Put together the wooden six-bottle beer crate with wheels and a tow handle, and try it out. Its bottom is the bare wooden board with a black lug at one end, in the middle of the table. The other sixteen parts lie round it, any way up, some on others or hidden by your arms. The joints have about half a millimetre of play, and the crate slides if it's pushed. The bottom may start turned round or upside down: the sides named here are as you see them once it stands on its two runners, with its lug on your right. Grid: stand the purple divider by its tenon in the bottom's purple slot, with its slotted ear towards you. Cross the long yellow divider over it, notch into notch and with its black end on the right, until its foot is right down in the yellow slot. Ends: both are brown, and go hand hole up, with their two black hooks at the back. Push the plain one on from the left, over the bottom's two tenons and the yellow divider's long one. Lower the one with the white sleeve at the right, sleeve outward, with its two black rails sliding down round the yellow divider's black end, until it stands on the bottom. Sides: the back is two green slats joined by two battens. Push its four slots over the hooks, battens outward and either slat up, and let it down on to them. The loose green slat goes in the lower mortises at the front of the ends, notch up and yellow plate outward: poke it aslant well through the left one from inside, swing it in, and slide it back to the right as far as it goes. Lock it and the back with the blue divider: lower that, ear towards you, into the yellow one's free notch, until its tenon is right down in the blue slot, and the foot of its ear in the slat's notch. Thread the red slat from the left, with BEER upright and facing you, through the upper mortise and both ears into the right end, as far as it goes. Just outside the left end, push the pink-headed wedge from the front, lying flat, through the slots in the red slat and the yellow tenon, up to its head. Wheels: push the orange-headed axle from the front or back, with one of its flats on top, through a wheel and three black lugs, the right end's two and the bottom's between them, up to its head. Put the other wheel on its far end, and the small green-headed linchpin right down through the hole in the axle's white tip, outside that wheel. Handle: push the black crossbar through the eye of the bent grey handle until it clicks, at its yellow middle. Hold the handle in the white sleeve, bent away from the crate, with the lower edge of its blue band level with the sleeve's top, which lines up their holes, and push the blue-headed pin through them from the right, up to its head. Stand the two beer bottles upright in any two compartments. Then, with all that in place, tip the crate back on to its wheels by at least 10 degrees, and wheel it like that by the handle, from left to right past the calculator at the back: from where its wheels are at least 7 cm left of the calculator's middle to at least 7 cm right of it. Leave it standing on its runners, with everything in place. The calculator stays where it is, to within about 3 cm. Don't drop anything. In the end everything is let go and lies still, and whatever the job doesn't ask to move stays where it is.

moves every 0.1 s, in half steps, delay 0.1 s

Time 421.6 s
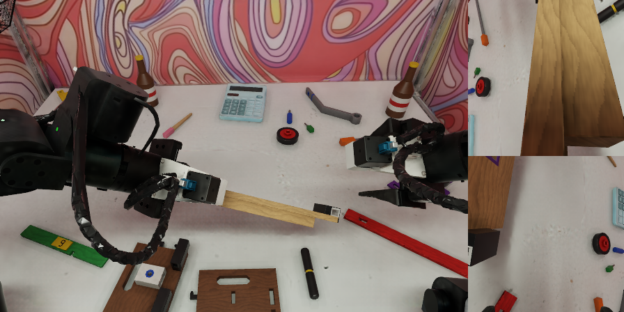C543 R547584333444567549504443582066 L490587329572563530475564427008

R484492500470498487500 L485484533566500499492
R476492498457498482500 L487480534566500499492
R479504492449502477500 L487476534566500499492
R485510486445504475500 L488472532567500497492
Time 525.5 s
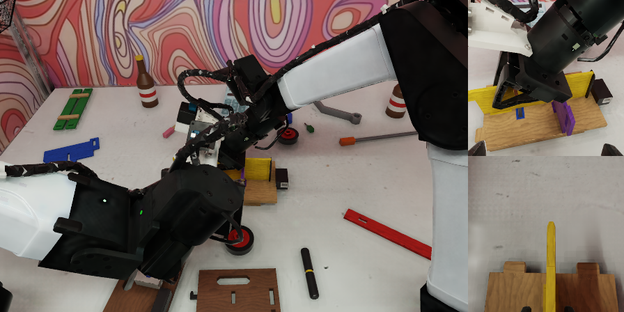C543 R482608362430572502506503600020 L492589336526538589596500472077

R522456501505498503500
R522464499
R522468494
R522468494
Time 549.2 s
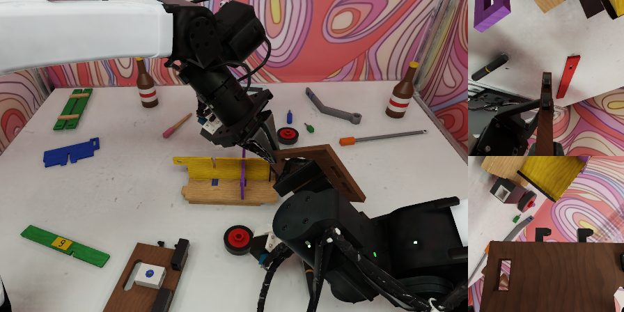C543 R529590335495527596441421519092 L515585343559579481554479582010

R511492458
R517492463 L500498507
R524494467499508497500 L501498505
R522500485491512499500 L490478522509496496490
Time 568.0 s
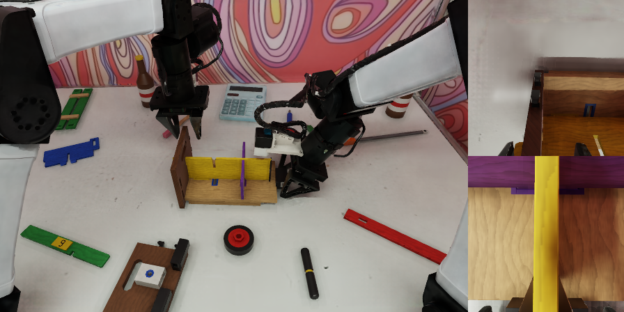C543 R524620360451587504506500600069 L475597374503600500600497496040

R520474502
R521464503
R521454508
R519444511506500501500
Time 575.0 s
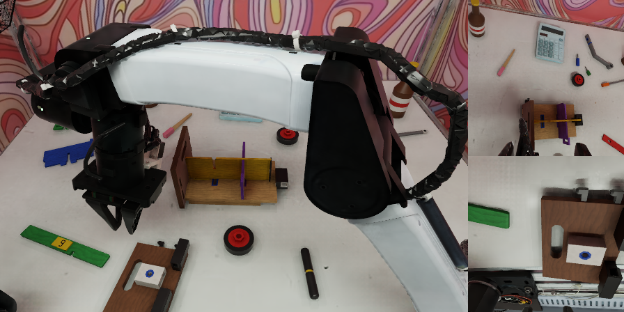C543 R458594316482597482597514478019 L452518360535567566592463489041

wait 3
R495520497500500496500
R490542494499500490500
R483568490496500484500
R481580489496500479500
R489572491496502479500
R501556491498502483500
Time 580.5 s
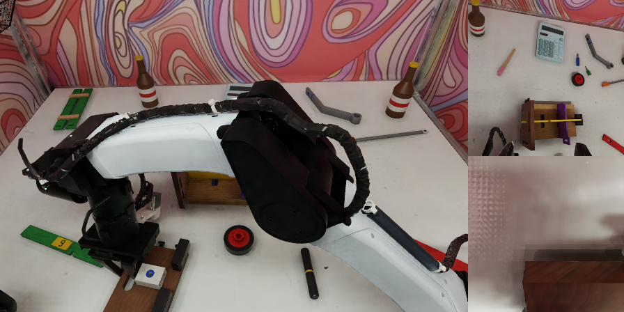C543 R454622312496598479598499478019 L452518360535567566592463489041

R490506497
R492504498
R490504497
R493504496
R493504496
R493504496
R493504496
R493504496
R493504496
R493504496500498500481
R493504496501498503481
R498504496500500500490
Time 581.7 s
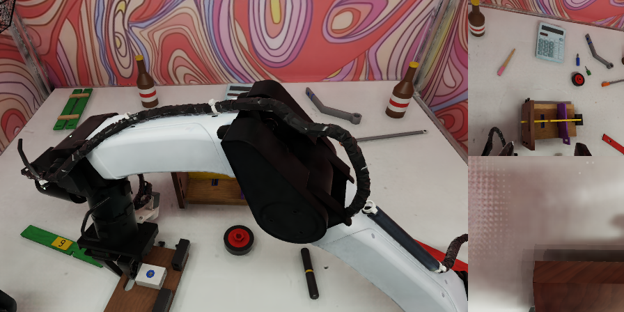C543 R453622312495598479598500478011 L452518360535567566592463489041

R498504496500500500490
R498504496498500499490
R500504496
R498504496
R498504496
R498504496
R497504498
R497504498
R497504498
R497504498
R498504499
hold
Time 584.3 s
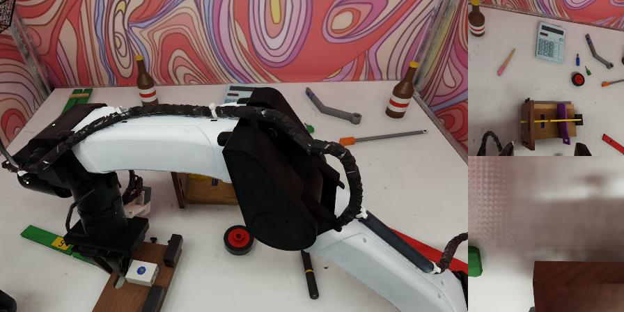C543 R452615310496598479598500479011 L452518360535567566592463489041

R542362536502502520490
R552366537503500523490
R562370541502498524490
R570370547502498529490
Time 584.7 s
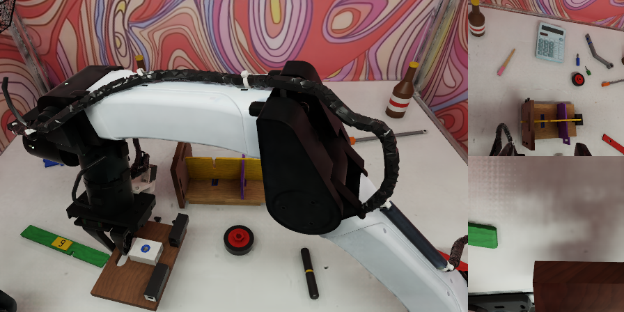C543 R455604314490597480597505478011 L452518360535567566592463489041

R567370555505498535490
R566376554507496536490
R566382554507496539490 L515510495498502499500
R564388553508494542490 L527522490494502499500
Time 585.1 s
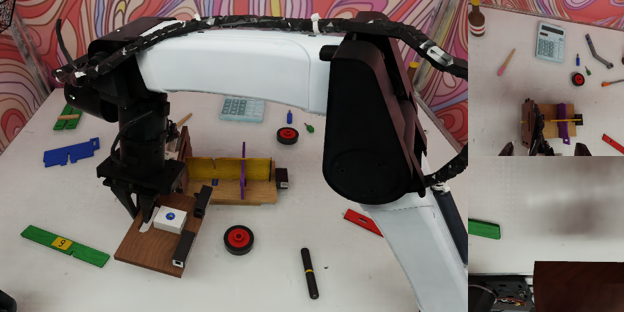C543 R464593322479596480596516477011 L452519360535567566592463489041

R569392552508494542490 L536528486495502497500
R553404540507494536490 L529512494
R554406538508492537490 L534516494499498495500
R558410539509492540490 L543522493498498492500
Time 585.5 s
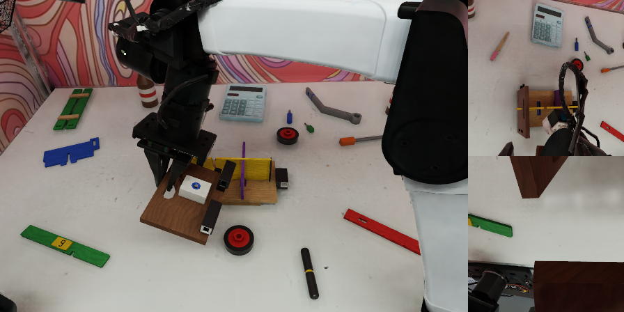C543 R472585330467592481593529476011 L458524357537571560592462488041

R570408543510492543490 L557538485495498493500
R559410537510494538490 L543526493497496494500
R557410538512492539490 L544522496499496490500
R559416534513490542490 L549522496499494490500
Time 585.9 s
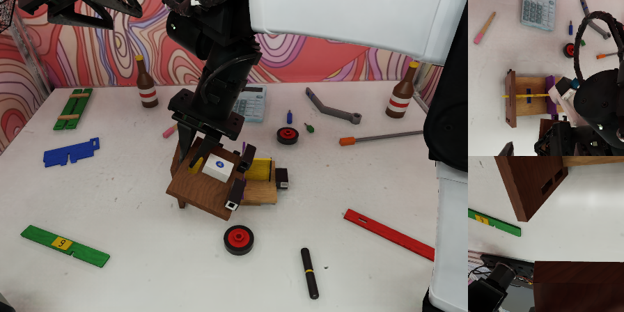C543 R481580338455588482588540476011 L466531353540574555591460488041

R569418536511490545490 L558538488496496491500
R559422530513494538490 L548524493498498492500
R556420528515492541490 L545522494498496492500
R557422526516490544490 L551522492497496489500
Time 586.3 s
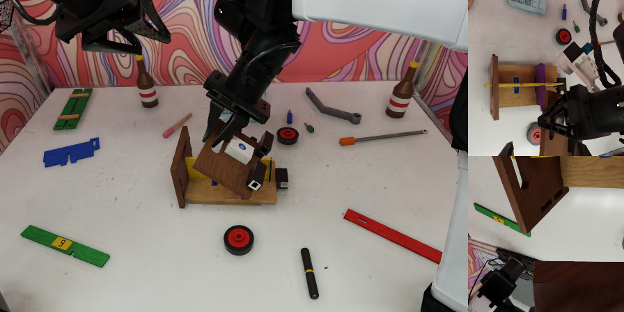C543 R489577345444581482582551476011 L474539350542576550590457489041

R565424531514490547490 L561538487494496490500
R557428526515494539490 L547528490496496491500
R554434522516492540490 L547526495496496491500
R554444518517490542490 L554528494496496491500
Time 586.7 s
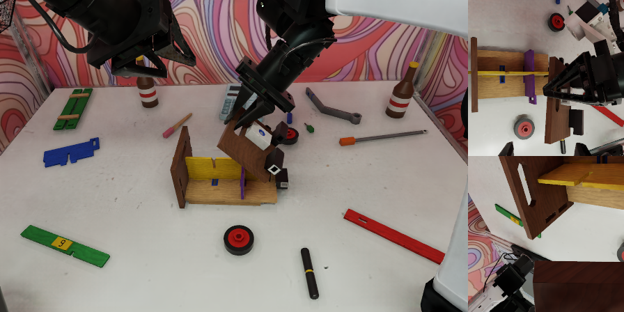C543 R497574353434573483575562476011 L482545346545577546588454490041

R566448527517490547490 L566542490493498492500
R556448523516494540490 L552536493494498494500
R543462518516492537490 L551536500494496494500
R530480508511490532490 L548536500494496494500
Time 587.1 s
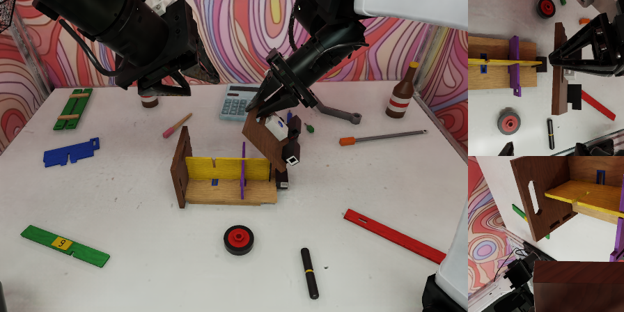C543 R506573359424563486565573479011 L489550343548577542587451491041

R530492508510492531490 L550538497493498496500
R535490511509496528490 L549538496495498497500
R531478511513498526490 L541530501495498497500
R520474505512496523490 L532526500
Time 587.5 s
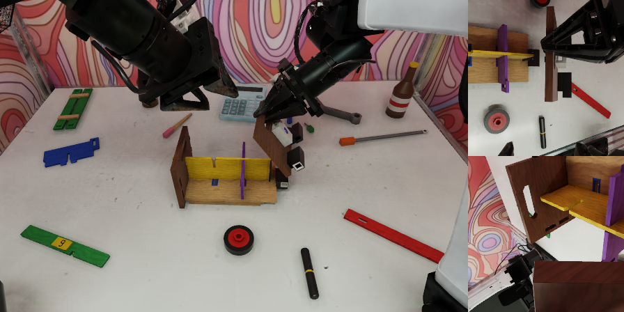C543 R510578362419557483559578481011 L496555341550577539586449493041

R514474499511498520490 L529522503
R512476495509498517490 L524522502498498499500
R512478495507500516490 L523522504
R513476498510500515490 L520524505497498501500
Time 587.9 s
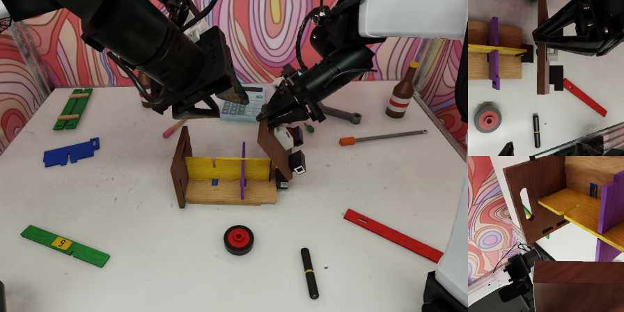C543 R510581362418554482557580483011 L499557340551577538585447494041

R514478499507502516490 L521524503
R514476499508502514490 L520522502
R513470501508502514490 L517520503
R512464500508502514490 L513516505
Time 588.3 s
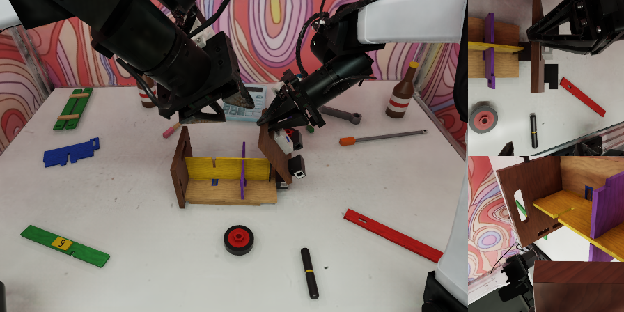C543 R511583362417554482556581483011 L501558339552577537584446495041

R511462497508502514490 L509514508
R511462497506502513490 L508516507
R512460495506502513490 L508514507
R512458495506502513490 L508514507
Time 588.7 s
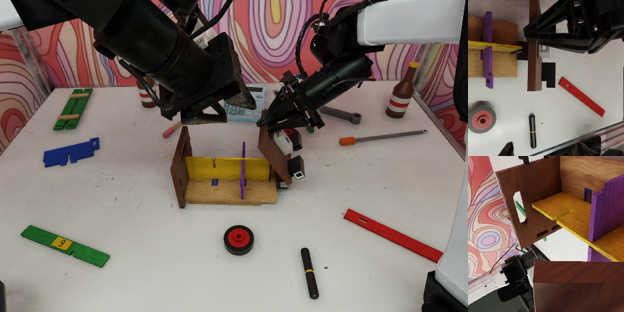C543 R511584363417553483556582484011 L501558339552577537584446495041

R510462494506502510490 L506512506
R507466492505500507490 L502508504
R502472489504498505490
R500480493
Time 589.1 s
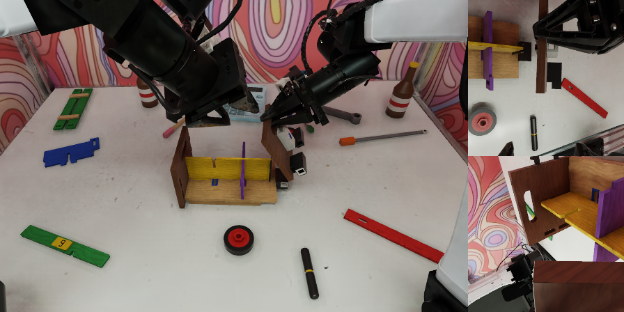C543 R512581363415550484552584485011 L502560340551578537585447495041

R501492498
hold
R500498504
R500498504
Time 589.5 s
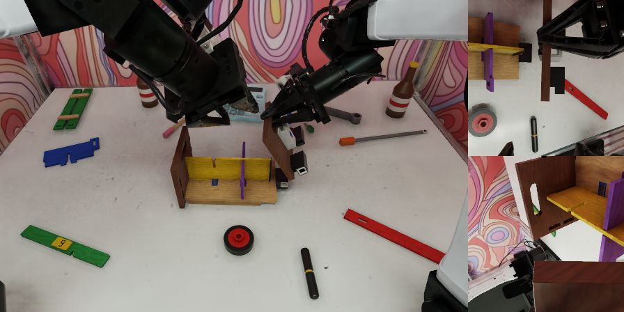C543 R512579362414549484551585485011 L502560340550578538585447495041

R501498505
R500498504
R500498504
hold
hold
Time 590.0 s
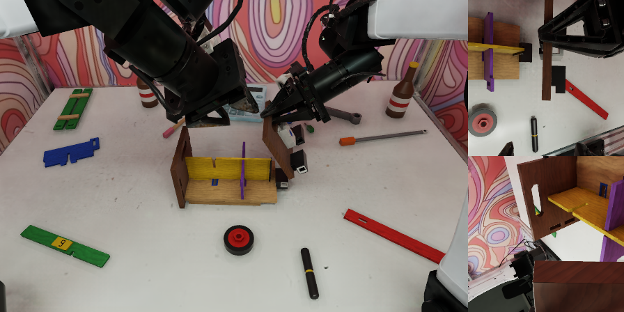C543 R512578362414549484551585486011 L502560340550578538585447495041

hold
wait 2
L512520512
L526542522
L539562532498498499500
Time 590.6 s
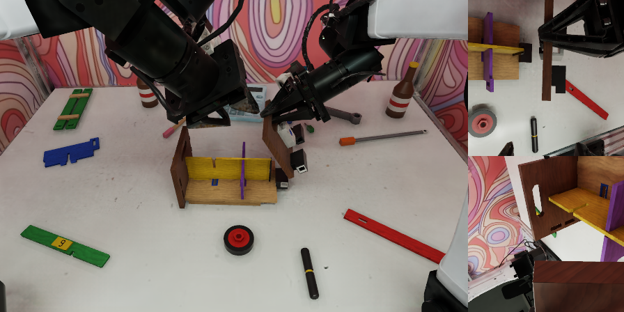C543 R512578362414549484551585486011 L502561340550578538585447495041

L546568536
L545558533
L534530525
L528520523501500494500
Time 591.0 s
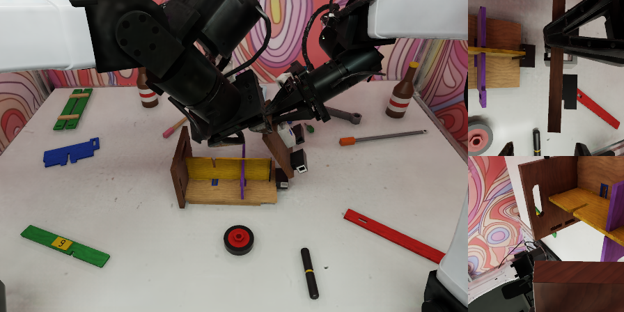C543 R512578362414549484551585486011 L508573344548579537586449496041

L525518521
L523526520
L519530518
L516524516
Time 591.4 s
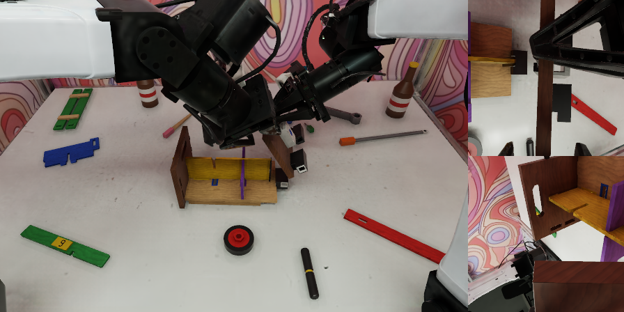C543 R512578362414549484551585486011 L512575346550578537585448496041

L514518515
L513518514
L512518516
L512522516
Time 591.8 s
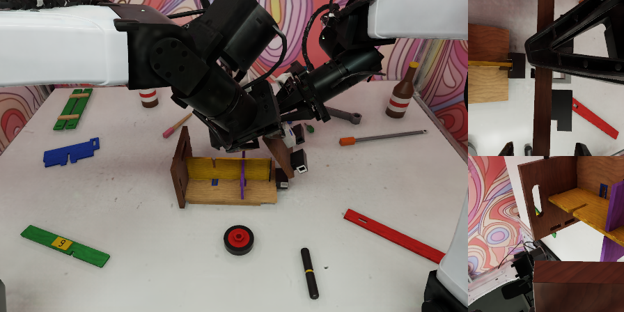C543 R512578362414549484551585486011 L513578347550578538585447495041

L508518514
L505514512
L502510508
L500508507
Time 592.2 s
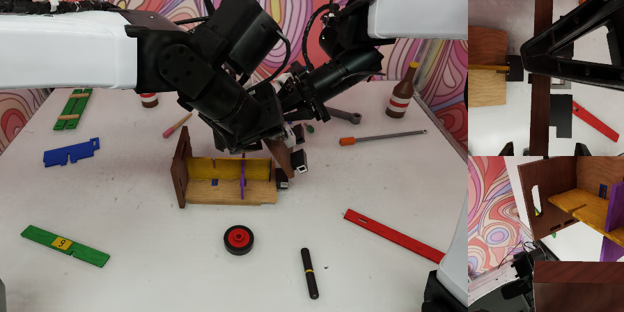C543 R512578362414549484551585486011 L515579348550578538585447495041

L500510507
L500510504
L501508503
hold
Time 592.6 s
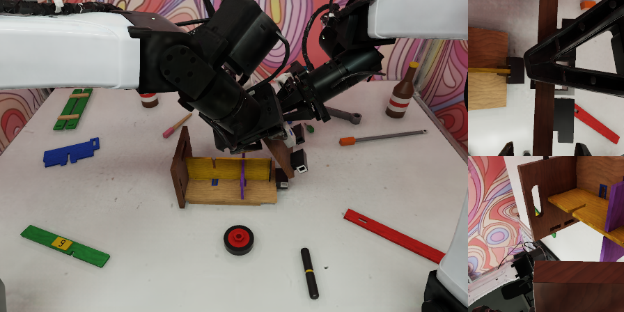C543 R512578362414549484551585486011 L515580349550578537585447496041

hold
hold
hold
L499500502502500501460
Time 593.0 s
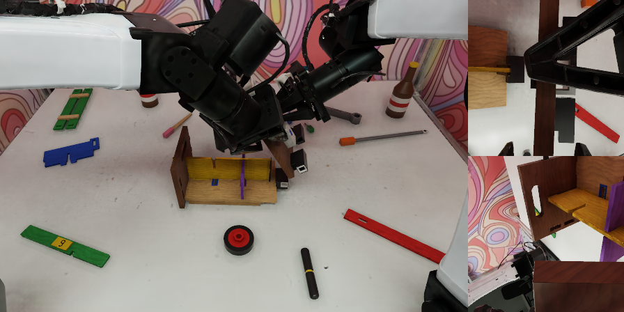C543 R512578362414549484551585486011 L515580349551578537585447496041

L500498500502500501460
L500500500502500501481
L500498500500500500491
L500498500500500500491
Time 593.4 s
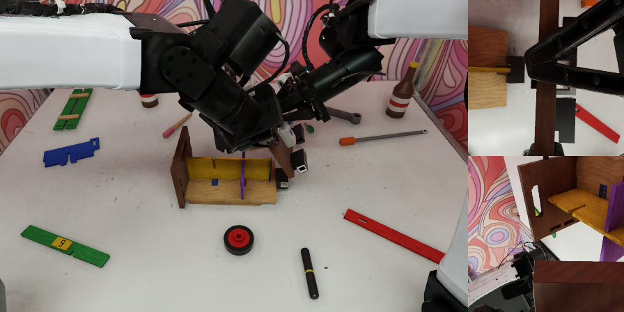C543 R512578362414549484551585486011 L515580349551578537585447496010

L500498500500500500491
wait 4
R500502500500500500514
R500502500500500500508
R500502500500500500506
L502494501
L503490502
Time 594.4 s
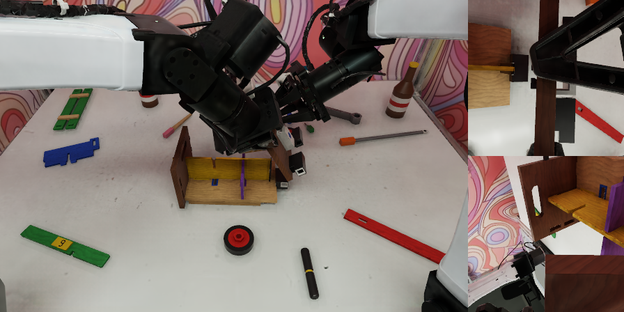C543 R512578362414549484551585486019 L514581349549579536585448497010

L503490502
L503490502
R519490504 L503490502
R536480505 L503490502
R556470507504496500500 L502492501
R565470503509492501500 L500494500
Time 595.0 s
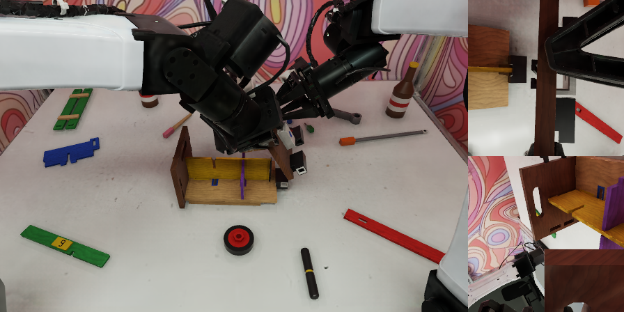C543 R515576364414550486551585486019 L515581349550579537585448496010

R551484492518482501500 L500494500
R534500481526474499500 L500494500
R523512476533470499500 L500494500
R520514482539468497500 L500494500
